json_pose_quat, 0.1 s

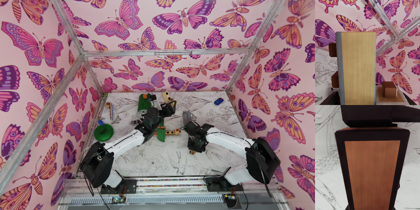R 190 -155 52, 0 1 -100, -28 -96 -1, 31. L 379 -4 294, 81 -59 -3, -38 -57 73, 74. Camera -105 73 888, 62 0 -78, -2 -100 -1
{"right": {"position": [0.190, -0.155, 0.052], "rotation": [0.004, -0.990, 0.139, 0.000], "gripper": 0.031}, "left": {"position": [0.379, -0.004, 0.294], "rotation": [0.460, 0.715, 0.069, 0.522], "gripper": 0.074}}

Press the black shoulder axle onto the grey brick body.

{"right": {"position": [0.191, -0.153, 0.063], "rotation": [0.009, -0.990, 0.139, 0.002], "gripper": 0.000}, "left": {"position": [0.377, -0.005, 0.295], "rotation": [0.456, 0.718, 0.045, 0.523], "gripper": 0.033}}
